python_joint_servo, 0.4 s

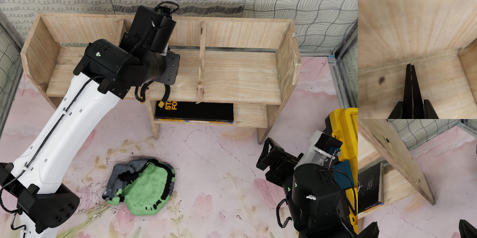R joints 17 44 30 -14 18 37, 298 -266 201, 88 -4 -46, -26 -88 -41, 91. L joints -36 129 150 -69 -15 -14, 483 18 288, 65 -17 -74, -26 -96 -1, 23. Camera 57 -38 819, 46 3 -89, 2 -100 -2
right.servo_j([0.302, 0.762, 0.519, -0.244, 0.316, 0.647])
right.gripper.move(0.091)
left.servo_j([-0.626, 2.258, 2.612, -1.207, -0.260, -0.248])
left.gripper.move(0.023)

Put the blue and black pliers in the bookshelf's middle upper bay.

left.servo_j([-0.608, 2.324, 2.652, -1.210, -0.228, -0.226])
left.gripper.move(0.000)
